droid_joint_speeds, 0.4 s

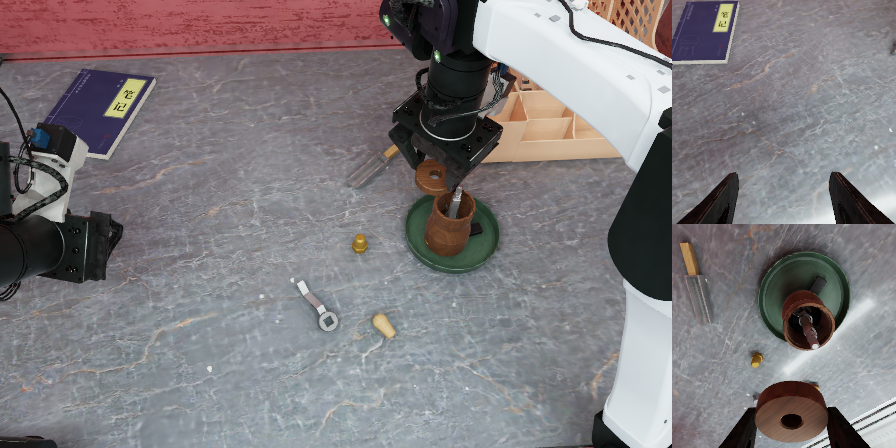R joints 28 111 105 -84 0 73, 322 -135 168, 1 1 -100, -71 -70 -1, 47. L joints -6 50 40 -36 6 6, 264 261 164, 67 -18 -72, -25 -97 0, 64. Camera -117 4 714, 56 -3 -83, -5 -100 0

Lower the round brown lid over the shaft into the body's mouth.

[-0.19, 0.04, 0.02, 0.01, 0.00, -0.01, 0.99, 0.00, 0.00, 0.00, 0.00, 0.00, 0.00, 0.32]
